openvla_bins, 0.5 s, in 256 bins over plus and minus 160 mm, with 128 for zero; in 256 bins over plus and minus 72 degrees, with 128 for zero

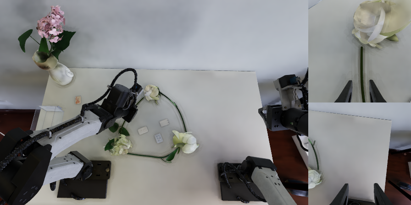R 357 25 578, -7 -18 98, 99 -10 5, 39. L -92 14 792, 33 -12 94, 79 58 -20, 27. Camera 786, 1 -35 -94

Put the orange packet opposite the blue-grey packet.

128 128 128 128 128 128 109 73 118 110 126 116 101 72
